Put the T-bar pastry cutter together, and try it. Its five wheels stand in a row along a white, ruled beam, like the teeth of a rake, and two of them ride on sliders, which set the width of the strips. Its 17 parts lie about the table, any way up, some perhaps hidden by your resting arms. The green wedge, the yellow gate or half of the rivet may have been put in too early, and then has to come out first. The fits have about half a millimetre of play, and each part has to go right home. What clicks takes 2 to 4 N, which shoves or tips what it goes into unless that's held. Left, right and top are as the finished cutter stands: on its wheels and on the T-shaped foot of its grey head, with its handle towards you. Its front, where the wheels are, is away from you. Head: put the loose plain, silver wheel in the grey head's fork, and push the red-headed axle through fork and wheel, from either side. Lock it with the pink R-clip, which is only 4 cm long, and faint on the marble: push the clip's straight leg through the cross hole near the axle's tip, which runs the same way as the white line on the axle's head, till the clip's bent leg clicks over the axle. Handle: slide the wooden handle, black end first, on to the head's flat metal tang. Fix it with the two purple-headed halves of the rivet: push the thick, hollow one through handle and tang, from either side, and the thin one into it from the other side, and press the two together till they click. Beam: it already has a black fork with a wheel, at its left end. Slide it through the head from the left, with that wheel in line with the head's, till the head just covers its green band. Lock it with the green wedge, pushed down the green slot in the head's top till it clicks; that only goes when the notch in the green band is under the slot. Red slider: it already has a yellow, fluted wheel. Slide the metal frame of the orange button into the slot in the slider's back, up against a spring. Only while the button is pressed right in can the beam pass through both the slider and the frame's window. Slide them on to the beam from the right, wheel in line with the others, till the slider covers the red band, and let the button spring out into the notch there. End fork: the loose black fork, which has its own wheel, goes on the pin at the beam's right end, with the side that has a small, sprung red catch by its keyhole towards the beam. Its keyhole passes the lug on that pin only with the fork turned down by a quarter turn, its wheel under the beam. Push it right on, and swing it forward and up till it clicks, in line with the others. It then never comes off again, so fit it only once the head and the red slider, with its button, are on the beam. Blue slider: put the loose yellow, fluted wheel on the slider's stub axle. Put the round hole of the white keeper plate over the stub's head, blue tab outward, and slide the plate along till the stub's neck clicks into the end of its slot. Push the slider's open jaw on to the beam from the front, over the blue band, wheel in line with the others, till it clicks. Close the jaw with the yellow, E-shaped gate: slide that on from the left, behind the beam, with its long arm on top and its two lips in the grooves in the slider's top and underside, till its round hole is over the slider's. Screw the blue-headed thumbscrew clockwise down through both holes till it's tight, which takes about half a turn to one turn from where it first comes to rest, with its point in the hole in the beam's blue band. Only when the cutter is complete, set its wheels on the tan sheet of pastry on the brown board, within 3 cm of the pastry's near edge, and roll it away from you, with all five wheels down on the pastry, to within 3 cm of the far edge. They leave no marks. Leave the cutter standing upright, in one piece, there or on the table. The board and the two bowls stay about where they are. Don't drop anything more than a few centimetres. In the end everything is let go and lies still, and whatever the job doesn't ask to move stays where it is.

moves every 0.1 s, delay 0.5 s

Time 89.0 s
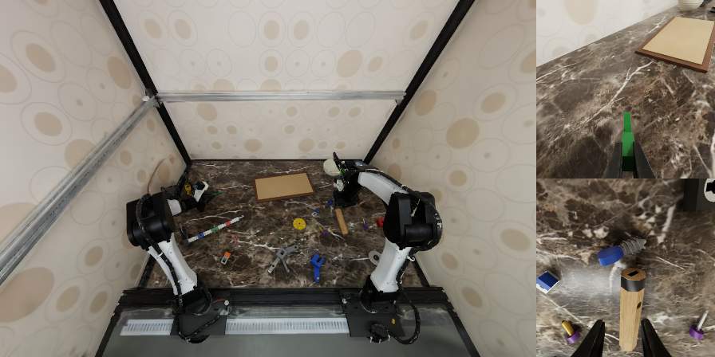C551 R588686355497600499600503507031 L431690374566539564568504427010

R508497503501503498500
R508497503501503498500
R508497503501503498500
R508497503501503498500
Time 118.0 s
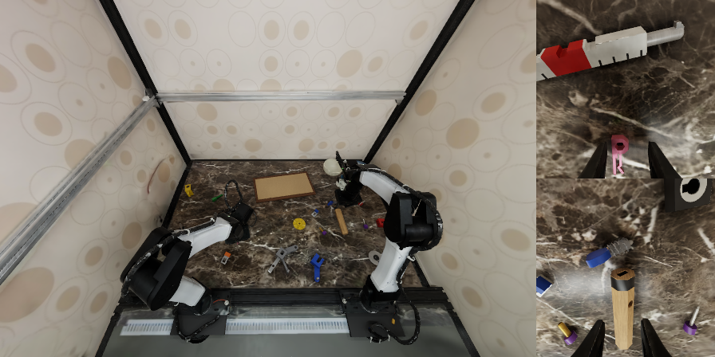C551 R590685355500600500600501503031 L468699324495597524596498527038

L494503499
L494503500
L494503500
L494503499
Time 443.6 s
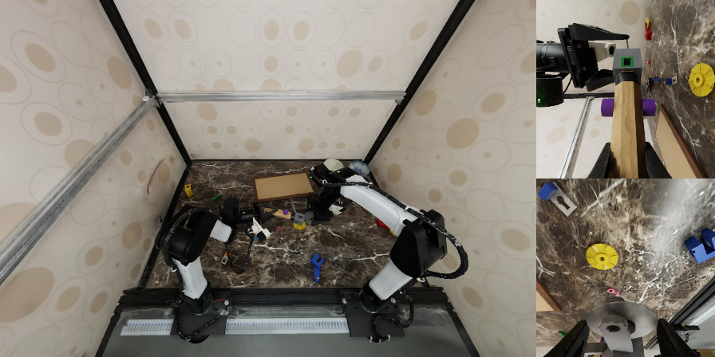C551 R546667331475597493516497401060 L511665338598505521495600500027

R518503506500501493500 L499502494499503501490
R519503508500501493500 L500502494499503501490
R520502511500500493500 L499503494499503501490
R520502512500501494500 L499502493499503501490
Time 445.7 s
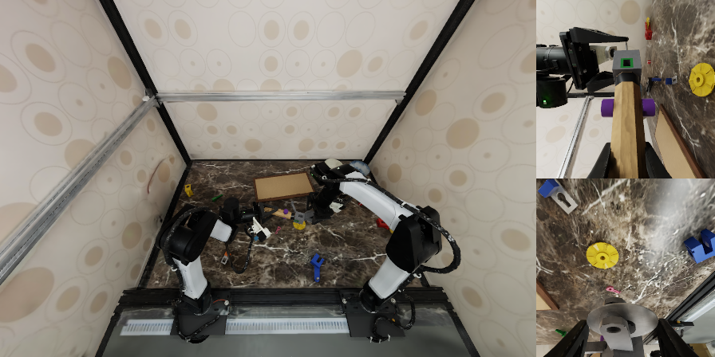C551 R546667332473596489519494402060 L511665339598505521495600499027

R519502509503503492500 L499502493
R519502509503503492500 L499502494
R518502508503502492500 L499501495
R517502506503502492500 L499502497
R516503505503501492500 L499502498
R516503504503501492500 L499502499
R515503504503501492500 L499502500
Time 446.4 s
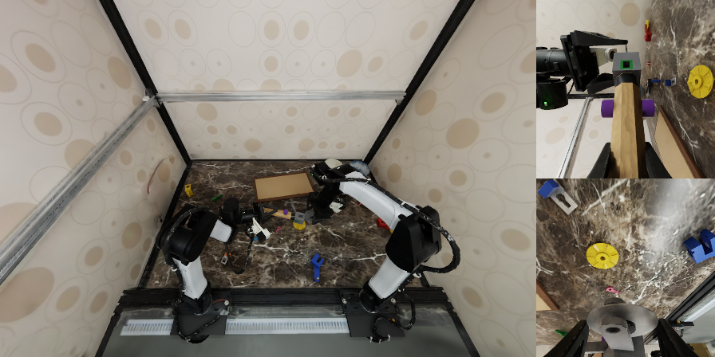C551 R546667333473596489518494402060 L511665338598505520495600500028

R515503504503501492500 L499502500
R515503504503501492500 L499502501
R515503504503501492500 L499502501
R515503504503501492500 L499502501
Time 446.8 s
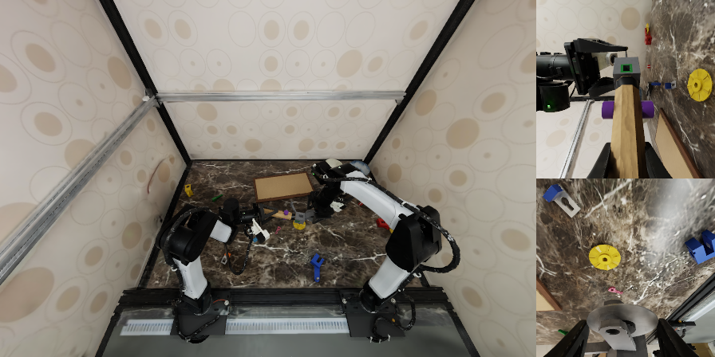C551 R547667333473596490517494402060 L511665337598504518496600500028

R515503504503501492500 L499502501
R514503503503501492500 L499502501
R502501498501499497500 L499501505500497501490
R491499493499498502500 L499500509500495501490
R484498490497497506500 L499500512500493501490
R482497489497497507500 L499500514499492501490
R481497489496497508500 L499500514499492501490
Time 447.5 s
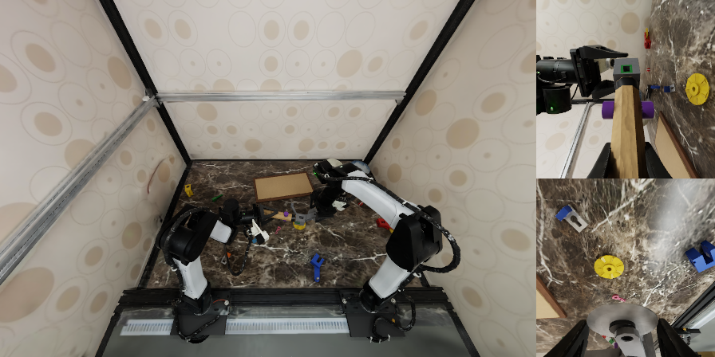C551 R553668336481598494514496401060 L511666335599504514496600499028

R480497489496497509500 L499500515499492501490
R500500500500500500500 L498500515499492501490
L498500515499491501490
R496500498 L499500516499491501490
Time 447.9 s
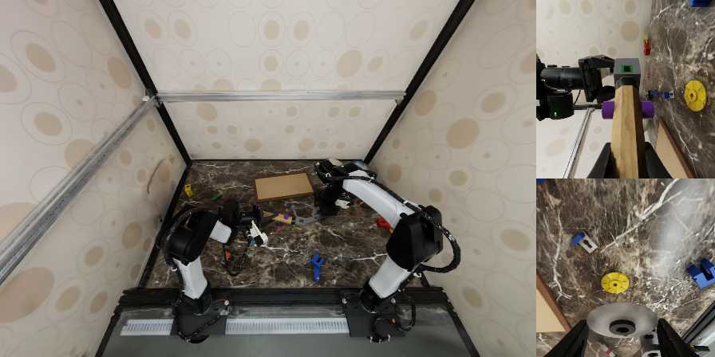C551 R556668338487599496513498401060 L511666333599504511496600500028

R486499494498498505500 L499500516499491501490
R481499492497497507500 L499501516499491501490
R484499494498497506500 L498501516499491501490
R493500497499499503500 L499501516499491501490
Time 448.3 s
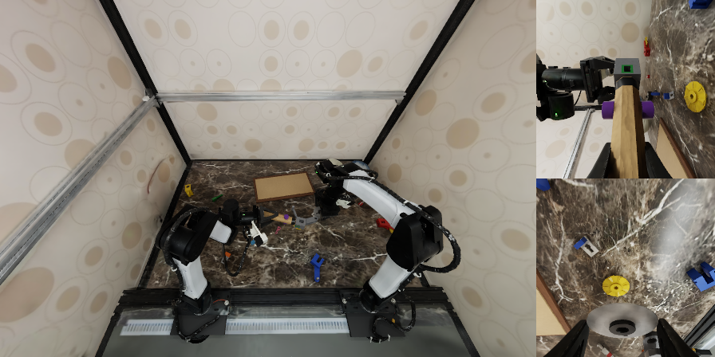C551 R560669339492600498511499401060 L511666333599504510496600500028

R497500499499500502500 L499501516499491501490
R493500498499499503500 L498501516499491501490
R486500495498498505500 L498501516499491501490
R481500493497497507500 L499501516499491501490
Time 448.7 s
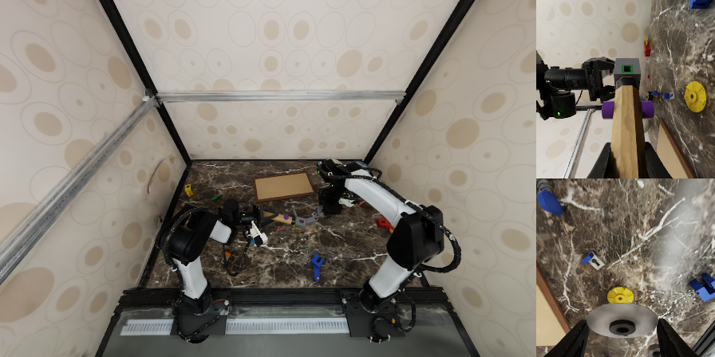C551 R562669340495600500510500401060 L511666333599504510496600501028

R479500492497497508500 L499501516499491501490
R479500492497497509500 L499501516499491501490
R478500492497497509500 L498501516499491501490
R478500492497497509500 L498501516499491501490
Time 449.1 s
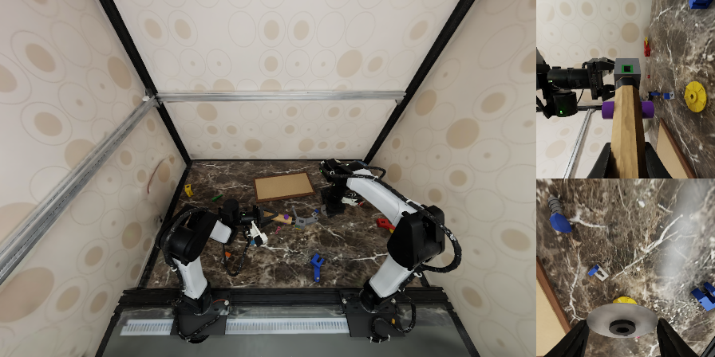C551 R566669342501600502508502400060 L511666333599504510496600501028

R478500492497497509500 L499501516499491501490
R478500492497497509500 L499501516499491501490
R478500492497497509500 L499501516499491501490
R480500493497497509500 L499501515499491501490
R481500493497497508500 L499501515499491501490
R485500495498498506500 L499500514499492501490
R488500495498498505500 L499500513499493501490
R489500496498499505500 L499500512499493501490
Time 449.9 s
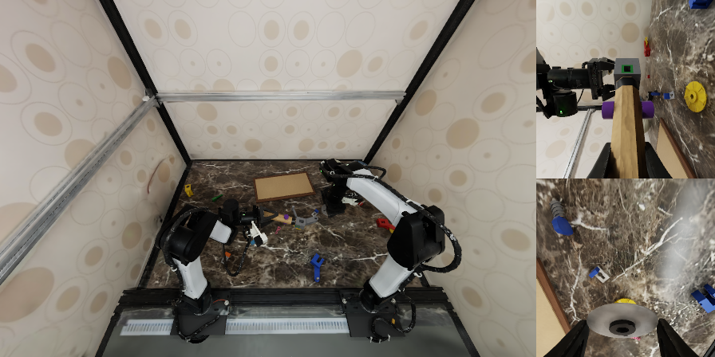C551 R566669341501600502508502400060 L511666333599504510496600501028

R489500496498499505500 L499500512499493501490
R489500496498499505500 L499500512499493501490
R489500496498499505500 L499501512499494501490
R489500496498499505500 L499501511499494501490
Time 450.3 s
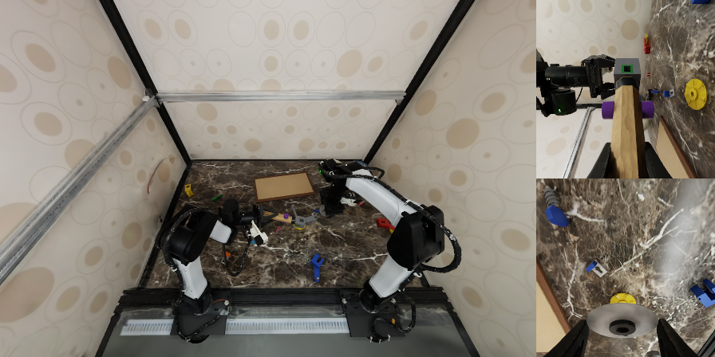C551 R564669341498600501509501400060 L511666334599504512496600500028

R491500497499499504500 L499500510499495501490
R493500497499499503500 L499500510499495500490
R493500497499499503500 L499499509500495500490
R493500497499499503500 L500499509500495500490
R493500497499499503500 L500499509500495500490
R493500498499499503500 L499499509500496500490
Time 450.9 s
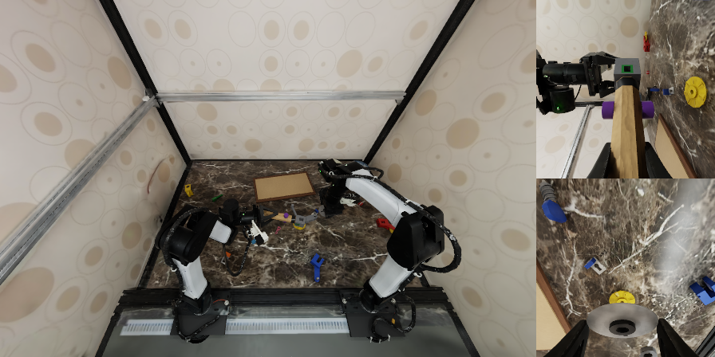C551 R563669340496600500509500400060 L511666334599505514495600500028

R493500498499499503500 L500499508500496500490
R494500498 L500499508500496500490
R495500498 L500499508500496500490
R496500499 L500499508500496500490
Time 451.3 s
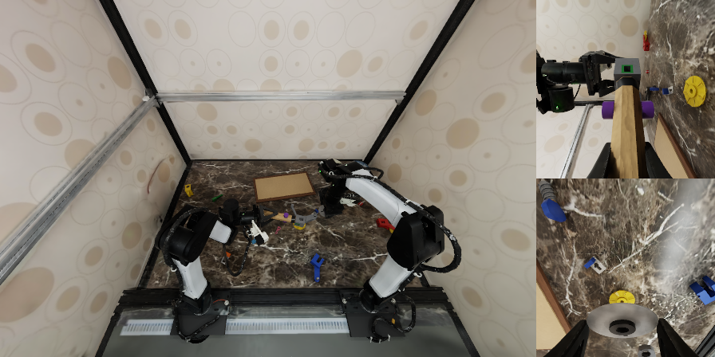C551 R563669340496600500509500400060 L511666335599505515495600500028

R497500499 L500499508500496500490
R498500499 L500499507500497500490
R498500499 L500499505
R498500499 L500500503
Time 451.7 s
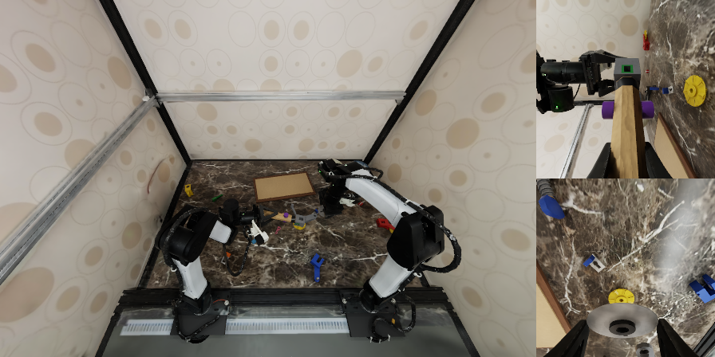C551 R562669340495600500509500400060 L511666335599505515495600500028

R498500499
hold
hold
hold
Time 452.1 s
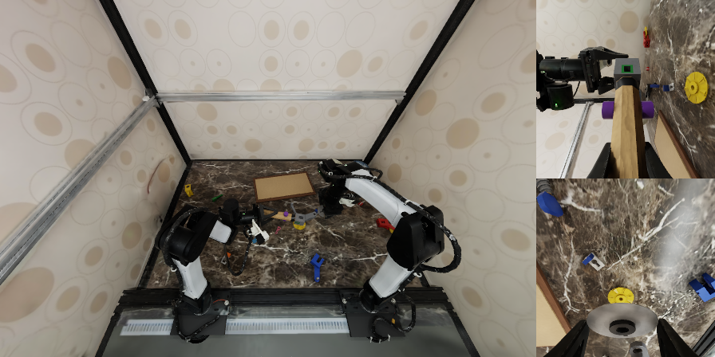C551 R562669340495600499510500400060 L511666336598505517495600500028

hold
hold
R497500500
R494499499500500501500
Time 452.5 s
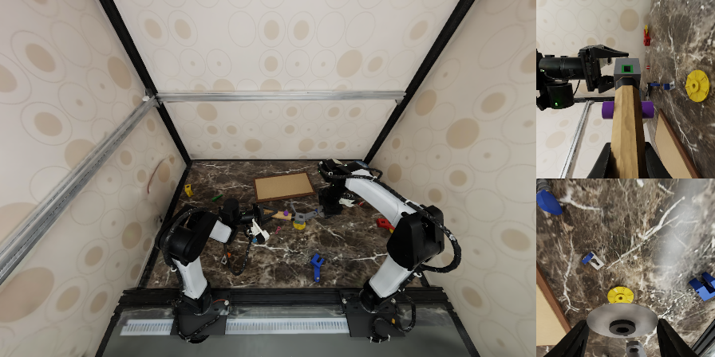C551 R561669340494600499510500400060 L511666336598505517495600500028

R492499498
R491499498500501502500
R491499498
R491499498500501503500
R491499498500501503500
R489499498500501503500
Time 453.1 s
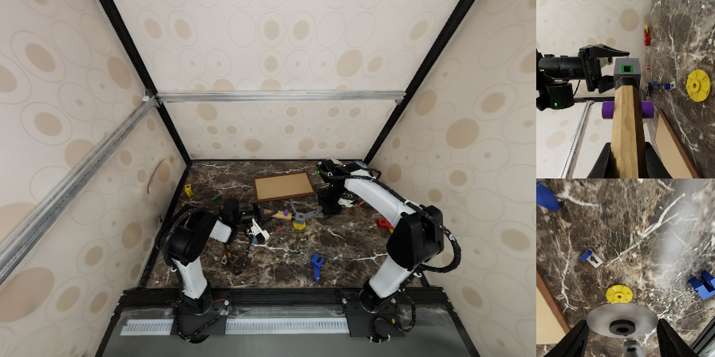C551 R560669339493600499511499401060 L511666336598505518495600500028

R486498497499501504500
R484498496499500505500
R482498495499500506500
R479497495499500507500
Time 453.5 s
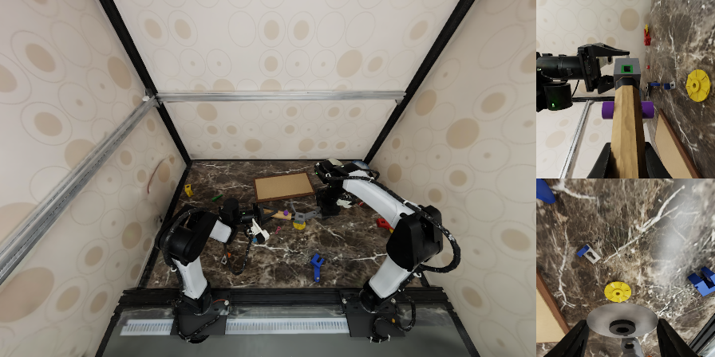C551 R559669338493600498510499401060 L511666337598505518495600500028

R477497494499499508500
R475497493498499508500
R472497492498499509500
R469497491498498511500
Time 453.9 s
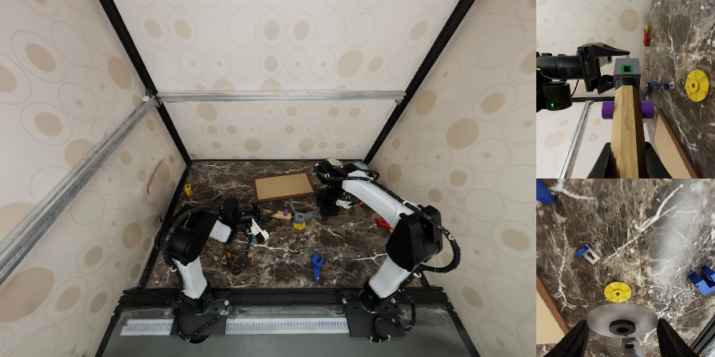C551 R558669338494600498509499400060 L510666337598505517495600499028

R467496491497498512500
R464496490497497513500
R462496489497497514500 L501499501
R459496488496497515500 L501499501
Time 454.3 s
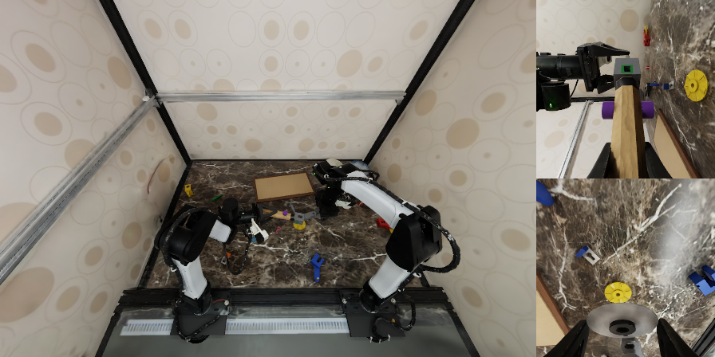C551 R558669338496600499507500400060 L510666337598505517495600499028

R457496487496497516500 L502499501
R455496487496496517500 L502499501
R453495486495496518500 L503499501
R451495486495496520500 L503498501
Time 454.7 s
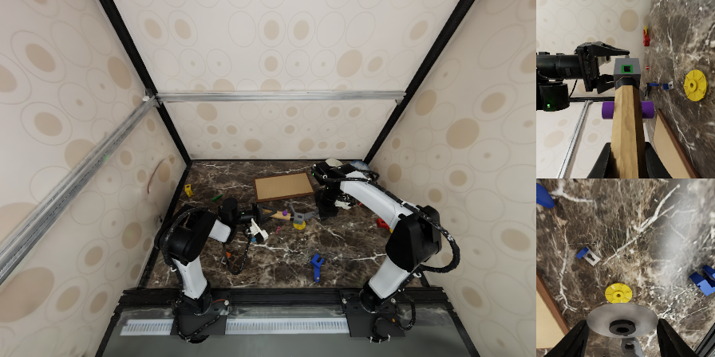C551 R558669338498600500506500400060 L510666337598505517495600499028

R449495487496496520500 L504499501
R446495489496496521500 L504498500
R444494489497496522500 L505498500
R443494491497496523500 L505498499
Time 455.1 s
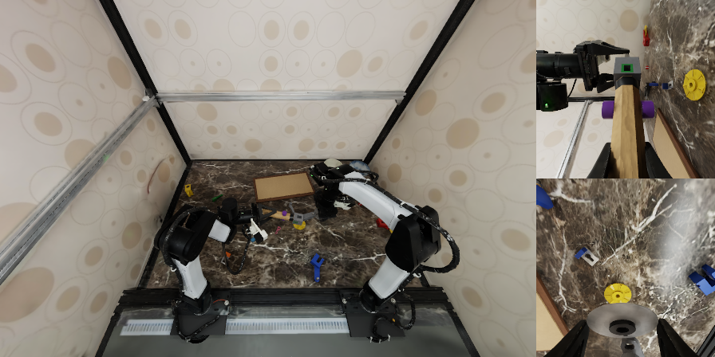C551 R557669337499600499506499400060 L509666337598505517495600498028

R441494493498496524500 L506498499
R439494494498496525500 L507498498
R437494495499496526500 L507498498
R435494495499496527500 L507498497
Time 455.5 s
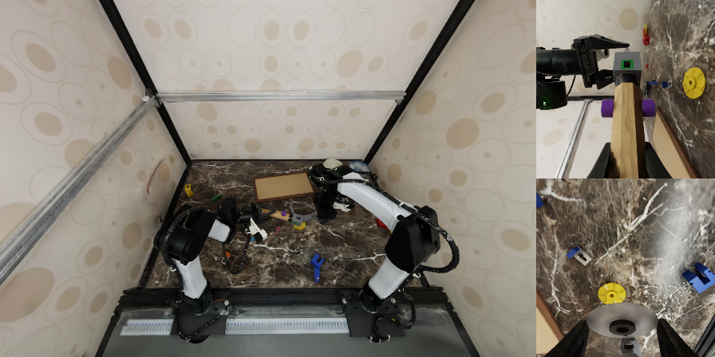C551 R556669334501600497505497400060 L509666337598505518495600498028

R436494498500497527500 L508498496
R437493500500497528500 L508497495
R439493502501497528500 L509497493502503499490
R440492503501497528500 L509497491502504499490
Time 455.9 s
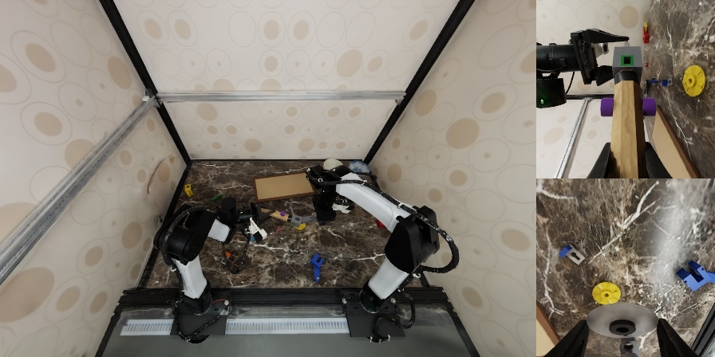C551 R555669332502600495505495400060 L508666338598505519495600498028

R441492504501497528500 L510497491502504499490
R441492505501497528500 L510496490502505499490
R442492506502498527500 L510496489502505499490
R442492506502498527500 L510496489501506499490
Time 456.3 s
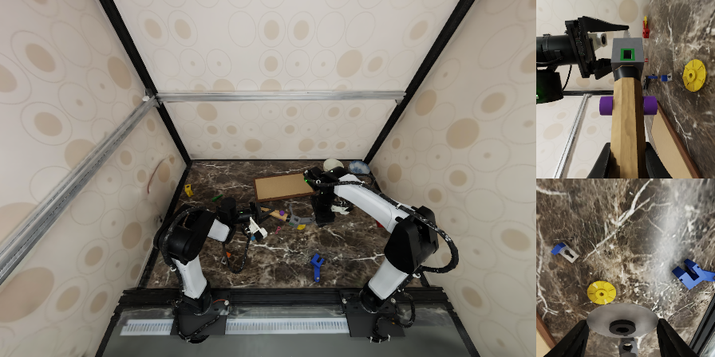C551 R554670330502600493506493400060 L508667340597506523494600498028

R442492506502497527500 L510496489501506499490
R442492506502497527500 L510496488502506499490
R442492506502497527500 L510497488501506499490
R442492506502497527500 L510496488501506499490
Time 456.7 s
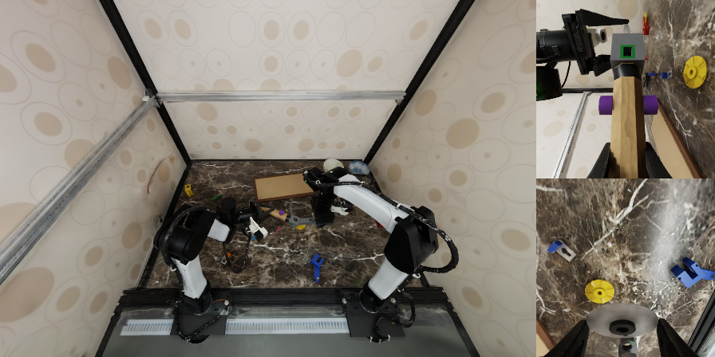C551 R554670330502600493506493400060 L508667340597506524494600498028

R442492506502497527500 L510496488501506499490
R442492506502497527500 L510496488502506499490
R442492506502497527500 L510496488501506499490
R500500500500500500500 L510496488501506499490
L510496488502506499490
R498500500 L510496488501506499490
R495499502 L508497490501505499490
R494499503501500503500 L505497492501504499490
R495499502 L504497493501504499490
R498500501500500501500 L504497493501504499490
R500500500 L505497492501504499490
L505497493501504499490
L504497493501504499490
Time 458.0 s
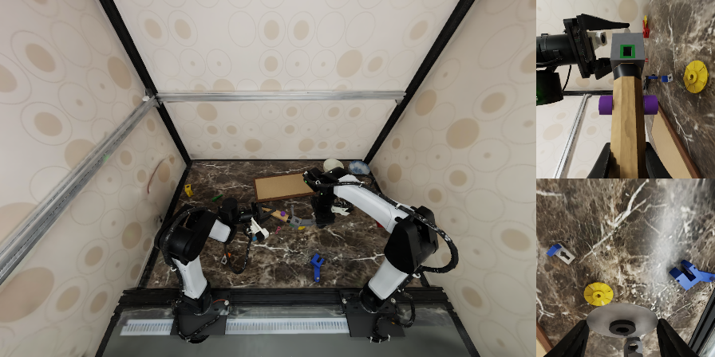C551 R555670330503600492506492400060 L509667339597506522494600498028

L504497493501504499490
L504497493501504499490
L503497493501504499490
L503497494501504499490
L503497494501504499490
L503497493501504499490
L503497493501504499490
R502499500 L503498493501504500490
R503499499 L503499493501504500490
R503499500 L503499493501504500490
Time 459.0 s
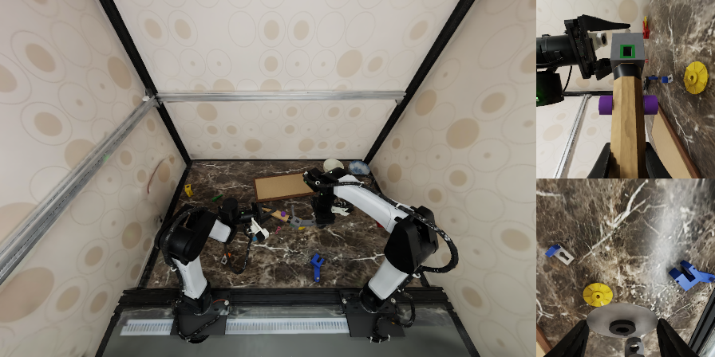C551 R554670329503600492506492401060 L509666339597506522494600498028

R503499500 L503499493500503500490
R503499500 L503499493500503500490
R503499500 L502499494501503500490
R504499500 L502499494501503500490
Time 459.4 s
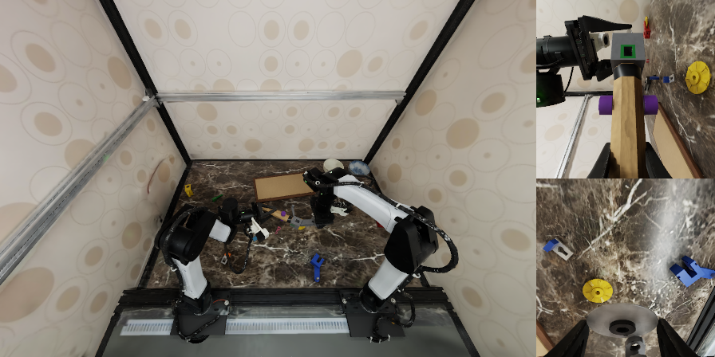C551 R553670329501600492506492401060 L510666339597505522495600499028

R503499500 L502499494501503500490
R503499500 L501499494500503500490
R503499499 L501499494500503500490
R503499500 L502499494501503500490
R503499500 L502499494501503500490
R503499500 L501499494501503500490
R503499500 L501499494500503500490
R501499498 L502499494501503500490
R498499497501500500500 L502499494500503500490
R496499496501500502500 L501499494501503500490
R493499495501500503500 L501499494501503500490
R491499495501500504500 L502499494500503500490
R488500495501501505500 L502499494501503500490
R488500495500501506500 L502499494500503500490
R487500495501501506500 L501499494501503500490
R486500495501501507500 L501499494501503500490
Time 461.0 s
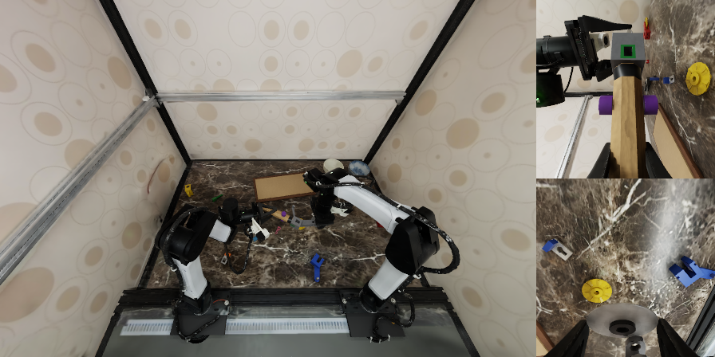C551 R553670329500600492506492400060 L510666339598505522495600499028

R486499495501501507500 L501499494500503500490
R485499495501501507500 L501499494
R482499495500501508500 L501499495
R480499494500501509500 L501499495
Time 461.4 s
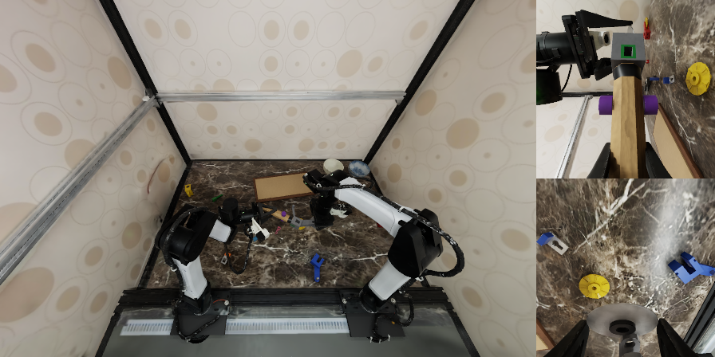C551 R552670327497600493507493400060 L510666339598505522495600499028

R477498494500501511500 L501499495
R475498494500500512500 L501499496
R473498494500500513500 L501499496
R470498494500500514500 L501499497
